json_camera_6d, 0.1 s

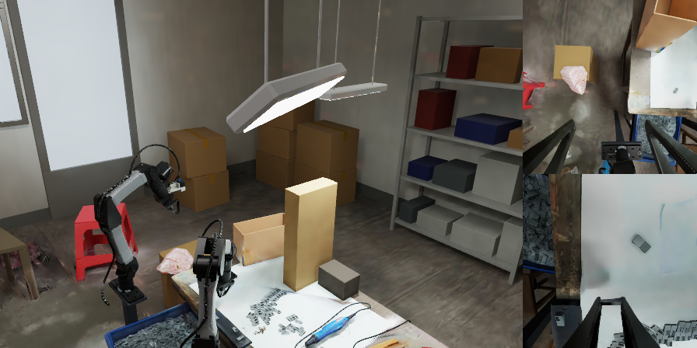R -162 497 1644, -10 88 46, 69 -27 67, 27. L -417 160 1845, 34 73 60, 65 27 -71, 93. Camera 1089, 0 -94 -35
{"right": {"position": [-0.162, 0.497, 1.644], "rotation": [-0.716, -0.385, 0.583, 0.691, -0.274, 0.668], "gripper": 0.027}, "left": {"position": [-0.417, 0.160, 1.845], "rotation": [0.678, -0.628, 0.382, 0.652, 0.274, -0.707], "gripper": 0.093}}

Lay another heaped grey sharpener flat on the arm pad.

{"right": {"position": [-0.158, 0.474, 1.635], "rotation": [-0.532, -0.596, 0.601, 0.835, -0.256, 0.486], "gripper": 0.023}, "left": {"position": [-0.417, 0.160, 1.845], "rotation": [0.678, -0.628, 0.382, 0.652, 0.274, -0.707], "gripper": 0.093}}
